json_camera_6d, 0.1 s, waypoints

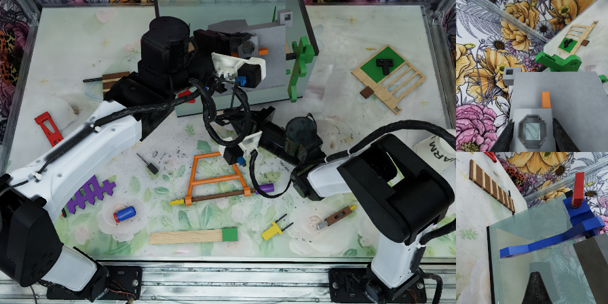R 4 -86 806, -82 -51 28, 17 -67 -73, 0. L 33 -195 676, 78 -43 45, 10 80 59, 38. Camera 844, -2 -34 -94
{"right": {"position": [0.004, -0.086, 0.806], "rotation": [-0.552, 0.547, -0.630, 0.167, -0.667, -0.726], "gripper": 0.000}, "left": {"position": [0.033, -0.195, 0.676], "rotation": [0.615, 0.417, -0.670, 0.104, 0.799, 0.592], "gripper": 0.038}}

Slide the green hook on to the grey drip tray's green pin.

{"right": {"position": [0.004, -0.086, 0.805], "rotation": [-0.554, 0.550, -0.626, 0.166, -0.663, -0.730], "gripper": 0.000}, "left": {"position": [0.028, -0.194, 0.676], "rotation": [0.612, 0.409, -0.677, 0.107, 0.805, 0.583], "gripper": 0.000}}
